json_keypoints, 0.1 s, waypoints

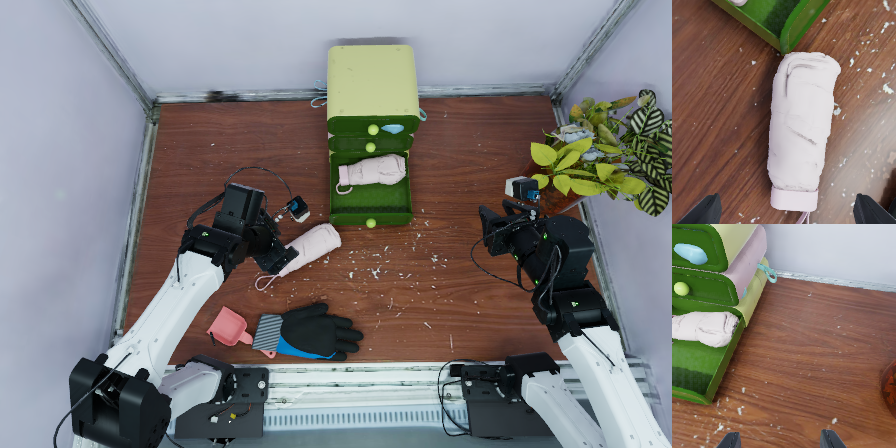R 311 -253 216, 86 18 -48, 21 -98 0, 41. L 280 168 134, 31 -36 -88, -80 -59 -4, 71. Camera 15 45 927, 35 1 -93, -1 -100 -2
{"right": {"points": [208.2, -275.5, 273.7, 304.7, -223.3, 216.3, 317.7, -283.3, 216.4]}, "left": {"points": [243.2, 211.2, 239.8, 243.9, 141.2, 132.3, 316.8, 194.8, 136.1]}}

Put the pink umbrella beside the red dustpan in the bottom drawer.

{"right": {"points": [207.8, -275.0, 273.1, 304.5, -222.4, 216.0, 317.6, -283.5, 216.1]}, "left": {"points": [235.6, 213.0, 229.6, 229.5, 144.7, 121.0, 303.2, 199.0, 121.3]}}
